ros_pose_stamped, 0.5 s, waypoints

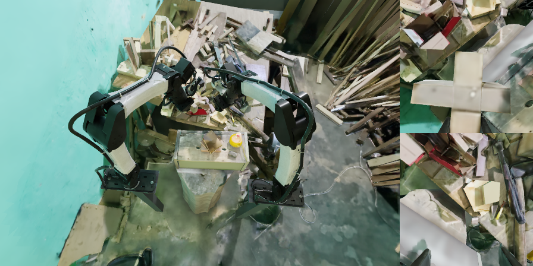R 365 -54 212, 22 20 -95, 63 -78 -2, 63. L 303 106 267, 18 -21 -96, -71 -70 1, 24. Camera -199 13 1020, 45 3 -89, 9 -100 2
right_pose: {position: {x: 0.3654, y: -0.0539, z: 0.2122}, orientation: {x: -0.933, y: -0.328, z: -0.139, w: 0.058}}
right_gripper: {position: 0.0628}
left_pose: {position: {x: 0.3033, y: 0.1062, z: 0.2666}, orientation: {x: 0.913, y: -0.382, z: 0.126, w: 0.061}}
left_gripper: {position: 0.0241}

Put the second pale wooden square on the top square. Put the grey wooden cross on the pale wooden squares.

right_pose: {position: {x: 0.4358, y: -0.0663, z: 0.1676}, orientation: {x: -0.915, y: -0.378, z: -0.126, w: 0.059}}
right_gripper: {position: 0.0616}
left_pose: {position: {x: 0.2133, y: 0.0320, z: 0.2592}, orientation: {x: 0.929, y: -0.354, z: 0.106, w: 0.039}}
left_gripper: {position: 0.0113}
